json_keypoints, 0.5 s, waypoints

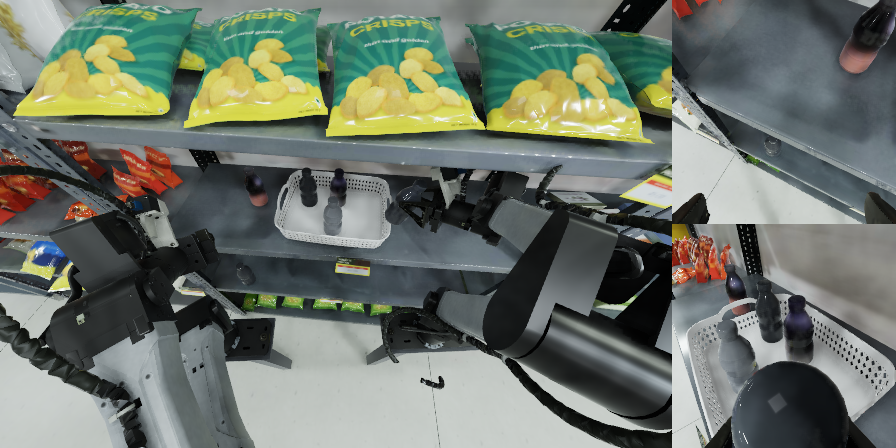R 266 -204 177, 62 75 -24, 75 -65 -8, 55. L 157 287 166, 74 22 -63, 33 -94 6, 86. Camera -85 -2 561, 59 -4 -81, -4 -100 2
{"right": {"points": [191.4, -293.9, 205.4, 237.8, -179.7, 180.1, 294.5, -229.1, 173.9]}, "left": {"points": [67.5, 260.8, 241.4, 174.1, 237.4, 168.7, 139.4, 337.1, 162.6]}}

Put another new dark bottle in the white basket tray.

{"right": {"points": [248.8, -210.5, 195.5, 306.2, -114.9, 148.0, 332.5, -138.1, 146.1]}, "left": {"points": [68.1, 261.1, 242.1, 174.3, 237.1, 168.9, 139.6, 337.0, 162.5]}}
